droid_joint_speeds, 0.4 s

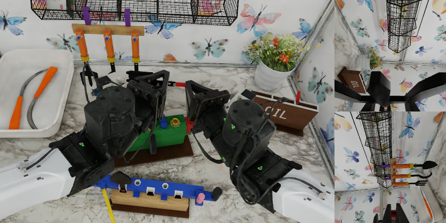R joints 35 76 45 26 12 95, 372 -92 288, 92 38 -6, -9 5 -100, 9. L joints -48 92 63 24 -18 -93, 373 -29 297, 87 -49 -8, 8 -3 100, 39. Camera 1 -4 698, 59 -7 -80, -3 -100 6

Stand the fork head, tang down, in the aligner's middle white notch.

[0.00, 0.00, 0.00, 0.00, 0.00, 0.00, 1.00, 0.00, 0.00, 0.00, -0.01, 0.00, 0.00, 0.60]
